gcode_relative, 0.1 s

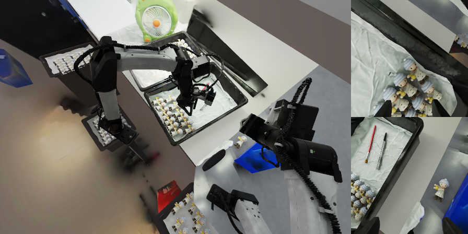R 237 -207 226, 51 30 -81, 10 -95 -29, 70. L 231 24 134, -23 -45 -86, -95 -10 31, 44. Camera -84 -90 721, 38 24 -90, 54 -84 0

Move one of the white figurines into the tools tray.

T1 G91 G1 X0.0 Y0.0 Z0.0 A0.0 B0.0 C0.0 S70.2
T2 G91 G1 X1.0 Y-2.1 Z-9.1 A-0.6 B0.7 C-2.4 S45.3
